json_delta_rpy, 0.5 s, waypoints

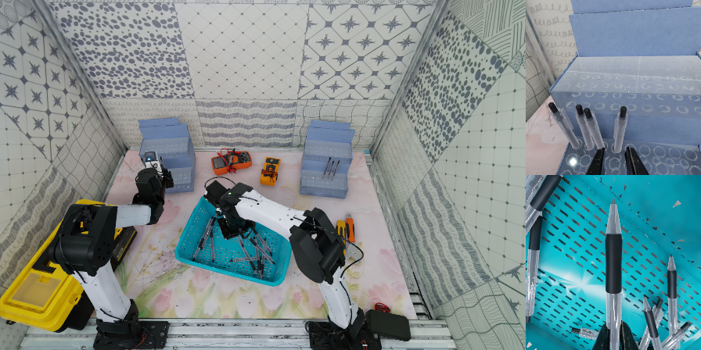R 290 17 84, 13 5 -99, 43 -90 1, 8. L 518 320 144, 94 25 -23, 24 -97 -7, 18. Camera -115 -67 888, 63 0 -78, 0 -100 1

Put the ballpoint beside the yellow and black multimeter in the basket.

{"right": {"position": {"x": -4.9, "y": 24.6, "z": -50.1}, "rotation": {"roll": 1.1, "pitch": -0.6, "yaw": 4.5}, "grip": 0.00}, "left": {"grip": 0.19}}
